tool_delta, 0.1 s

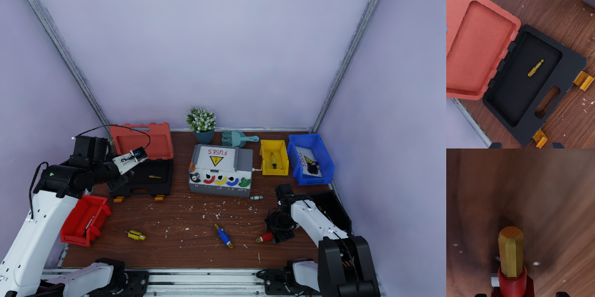R 182 848 268, -20 98 -8, 33 -1 -94, 46. L -324 584 401, 11 77 63, 53 49 -69, 33. Camera 877, -1 77 64, 100 1 0

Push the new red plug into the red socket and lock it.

R502495510501501501501 L500500500500500500501
